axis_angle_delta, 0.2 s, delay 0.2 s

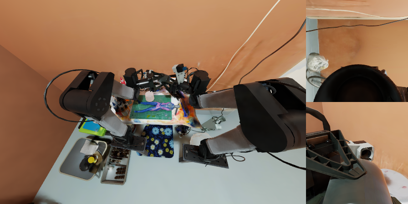R 332 21 205, 44 90 -2, 90 -44 -1, 62. L 336 42 201, 37 -93 0, 2 0 100, 64. Camera -81 -1 548, 57 17 -80, 17 -98 -9

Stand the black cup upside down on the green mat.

right rotation: 0.32 -0.84 0.43 0.1; gripper: 5.6
left rotation: 0.00 0.13 -0.99 0.1; gripper: 9.2
